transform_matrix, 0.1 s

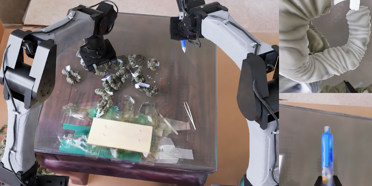R 505 -114 97, 51 6 -86, 11 -99 -1, 15. L 409 153 13, 1 -1 -100, 51 -86 1, 54. Camera -88 -7 843, 44 3 -90, 5 -100 0
right matrix: 0.852 0.106 0.512 0.505 0.088 -0.994 0.061 -0.114 0.516 -0.007 -0.857 0.097; gripper: 0.015
left matrix: 0.863 0.506 0.008 0.409 0.506 -0.863 -0.006 0.153 0.004 0.009 -1.000 0.013; gripper: 0.054

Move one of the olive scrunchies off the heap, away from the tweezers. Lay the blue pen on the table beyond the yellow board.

right matrix: 0.855 0.104 0.508 0.505 0.086 -0.995 0.060 -0.114 0.511 -0.008 -0.860 0.096; gripper: 0.011
left matrix: 0.859 0.511 -0.010 0.406 0.511 -0.859 0.003 0.155 -0.007 -0.008 -1.000 0.027; gripper: 0.049
